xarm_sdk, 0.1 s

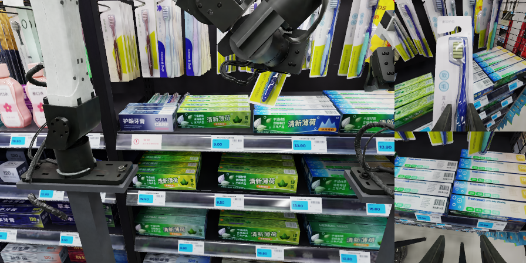R 158 -283 129, 76 8 -65, 11 -99 -1, 42. L 118 -85 199, 90 -36 -26, -40 -91 -10, 20. Camera -427 1 281, 91 14 -40, 13 -99 -5
right.set_servo_cartesian([157.7, -283.0, 129.0, -179.5, -49.8, 5.7])
right.set_gripper_position(377)
left.set_servo_cartesian([118.0, -85.3, 199.4, -158.7, -73.9, -44.1])
left.set_gripper_position(184)

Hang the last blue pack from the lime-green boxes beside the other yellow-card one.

right.set_servo_cartesian([157.7, -282.9, 129.0, -179.5, -49.8, 5.7])
left.set_servo_cartesian([103.7, -88.6, 257.2, -123.2, -81.1, -74.7])
left.set_gripper_position(80)
